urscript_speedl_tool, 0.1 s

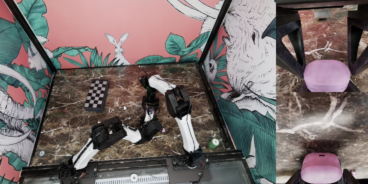R 71 944 493, -2 93 -37, 99 -2 -11, 59. L 68 970 468, 13 42 90, 99 0 -14, 57. Camera 986, -1 83 56, 100 1 0

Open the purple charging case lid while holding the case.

speedl(in_tool([-0.007, -0.003, 0.003, -0.02, -0.04, 0.01]), a=5) # right
rq_move(101) # right
speedl(in_tool([0.000, 0.000, 0.000, 0.00, 0.00, 0.00]), a=5) # left
rq_move(114) # left
